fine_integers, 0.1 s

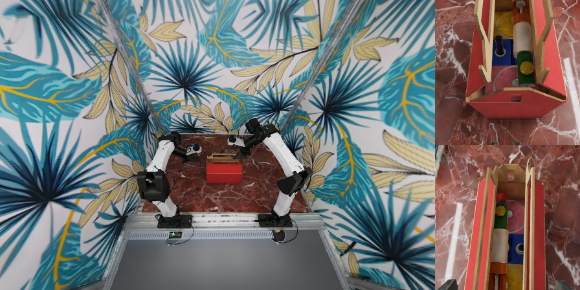R 309 -47 300, -5 67 -74, 100 4 -3, 69. L 313 174 229, 2 -76 -65, -100 1 -3, 9. Camera -105 62 890, 63 -2 -78, -1 -100 2
30877,-4720,30012,-17516,-18033,-6491,6861,31333,17439,22857,16950,-17350,8168,942

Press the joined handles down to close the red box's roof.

31068,-4642,28900,-18714,-18500,-5899,8046,30553,17342,22444,16908,-17182,7790,836
